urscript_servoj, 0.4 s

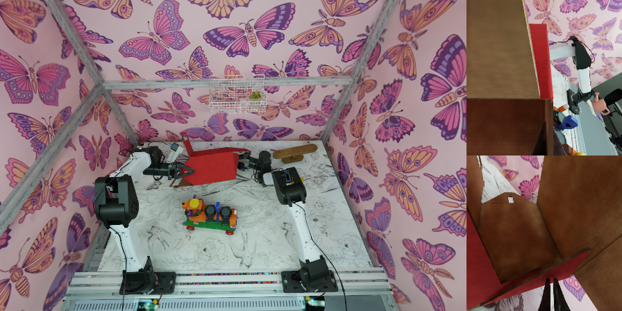R joints 14 154 98 61 -53 -54, 566 -18 82, 39 92 4, 49 -25 83, 4. L joints 2 117 91 -73 80 55, 379 152 213, 1 -99 -16, -72 -12 68, 3. Camera -107 -27 906, 63 0 -77, -1 -100 -1
servoj([0.2442, 2.6929, 1.7018, 1.0720, -0.9181, -0.9342]) # right
rq_move(243) # right
servoj([0.0300, 2.0463, 1.5935, -1.2677, 1.4005, 0.9658]) # left
rq_move(248) # left

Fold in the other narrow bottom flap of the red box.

servoj([0.1992, 2.6176, 1.5878, 1.1499, -0.9876, -0.9112]) # right
rq_move(242) # right
servoj([0.0278, 2.0613, 1.6178, -1.3236, 1.4044, 1.0181]) # left
rq_move(255) # left
